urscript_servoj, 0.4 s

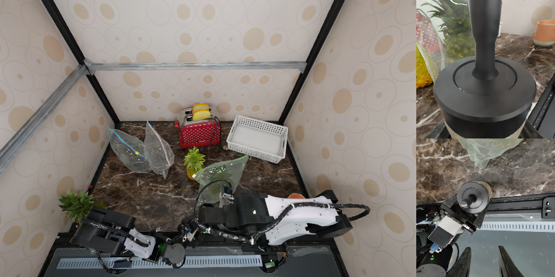R joints 93 68 77 -83 10 101, 21 -87 226, 14 26 -95, -14 -95 -28, 33. L joints -103 99 18 58 -57 -13, 70 -30 80, 71 -67 -22, -70 -71 -12, 65. Camera -128 -53 883, 64 -1 -77, -1 -100 1
servoj([1.6229, 1.1932, 1.3485, -1.4459, 0.1729, 1.7576]) # right
rq_move(164) # right
servoj([-1.7914, 1.7249, 0.3176, 1.0041, -0.9951, -0.2238]) # left
rq_move(76) # left

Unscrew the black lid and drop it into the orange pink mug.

servoj([1.6460, 1.2226, 1.3766, -1.4627, 0.1852, 1.8385]) # right
rq_move(166) # right
servoj([-1.6767, 1.4797, 0.2266, 0.9106, -0.4676, 0.0771]) # left
rq_move(123) # left
